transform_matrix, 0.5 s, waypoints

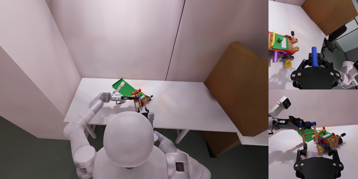R 445 -66 142, 96 28 -1, 28 -94 -20, 57. L 538 -10 180, 16 -96 -22, -64 -27 72, 16. Camera -122 -31 1109, 63 4 -78, 4 -100 -1
right matrix: 0.062 0.276 0.959 0.445 -0.188 -0.941 0.283 -0.066 0.980 -0.197 -0.006 0.142; gripper: 0.057
left matrix: 0.755 -0.635 0.161 0.538 -0.023 -0.272 -0.962 -0.010 0.655 0.723 -0.220 0.180; gripper: 0.016

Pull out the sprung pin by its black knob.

right matrix: 0.211 0.218 0.953 0.463 -0.413 -0.863 0.289 -0.130 0.886 -0.455 -0.092 0.145; gripper: 0.047
left matrix: 0.566 -0.766 0.305 0.541 -0.082 -0.421 -0.903 -0.044 0.820 0.486 -0.301 0.208; gripper: 0.001
